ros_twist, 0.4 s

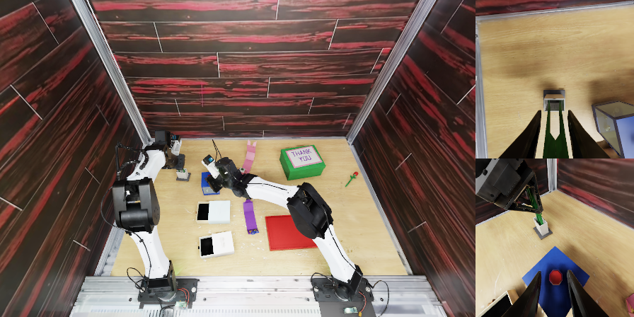R 416 181 103, 54 64 -55, 75 -66 -2, 40. L 485 331 109, 48 -6 -87, -12 -99 0, 41. Camera -123 50 883, 64 1 -77, 0 -100 -1

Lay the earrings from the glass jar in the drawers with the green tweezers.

right_twist: {linear: {x: -0.002, y: 0.004, z: -0.016}, angular: {x: -0.05, y: 0.01, z: 0.04}}
right_gripper: {position: 0.040}
left_twist: {linear: {x: -0.002, y: -0.003, z: -0.012}, angular: {x: 0.00, y: -0.01, z: 0.00}}
left_gripper: {position: 0.038}
